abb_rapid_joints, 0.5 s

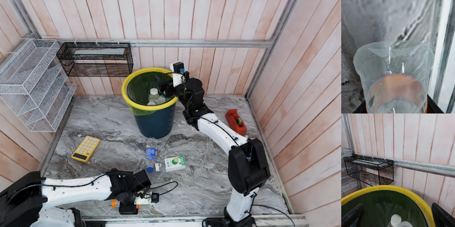R joints 25 103 83 25 -7 1, 507 -54 374, 85 51 10, 52 -86 0, 90. L joints -64 83 42 -44 3 28, 91 90 25, -1 -10 -99, -100 3 0, 57. Camera -119 -50 874, 64 -2 -77, -2 -100 1
T_ROB_R: MoveAbsJ [25.0,102.5,82.6,25.2,-6.9,0.6], vmax, fine, tool0;
T_ROB_R: g_MoveTo 90.4;
T_ROB_L: MoveAbsJ [-64.0,82.9,42.0,-44.3,3.0,27.6], vmax, fine, tool0;
T_ROB_L: g_MoveTo 57.2;

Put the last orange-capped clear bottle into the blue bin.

T_ROB_R: MoveAbsJ [22.9,87.0,70.9,19.5,-7.7,1.3], vmax, fine, tool0;
T_ROB_R: g_MoveTo 90.8;
T_ROB_L: MoveAbsJ [-55.6,73.9,52.0,-57.5,3.2,26.0], vmax, fine, tool0;
T_ROB_L: g_MoveTo 31.7;
